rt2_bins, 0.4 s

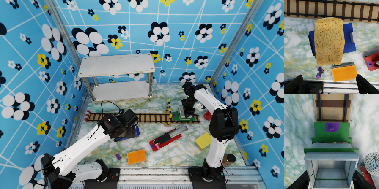R 373 -242 101, 1 -1 -100, -100 2 -1, 75. L 183 174 193, 33 1 -94, 5 -100 0, 93. Camera -115 62 894, 64 1 -77, 0 -100 -1

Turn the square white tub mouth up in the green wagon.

0 128 127 120 127 132 128 84 128 128 128 128 128 129 2
